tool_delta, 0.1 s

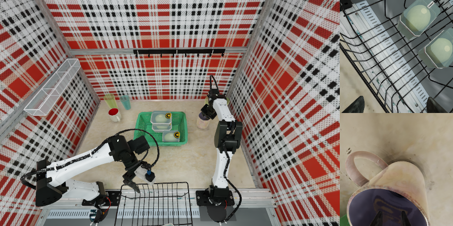R 248 759 609, -8 96 28, 73 24 -64, 22. L -128 680 153, 37 78 -50, -56 -25 -79, 73. Camera 866, -1 76 65, 100 1 0

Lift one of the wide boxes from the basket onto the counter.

R492472449509500494503 L477447446513497457495
